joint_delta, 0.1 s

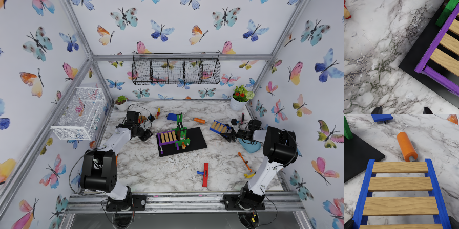R joints -19 114 56 -1 -62 -55, 413 -286 56, 52 76 -39, 82 -57 -1, 83. L joints -6 89 59 -30 21 32, 363 210 108, 42 -40 -81, -69 -72 0, 40. Camera -117 68 881, 63 0 -78, -1 -100 0

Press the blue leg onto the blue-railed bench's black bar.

R500500500500500500459 L525447449557405404500
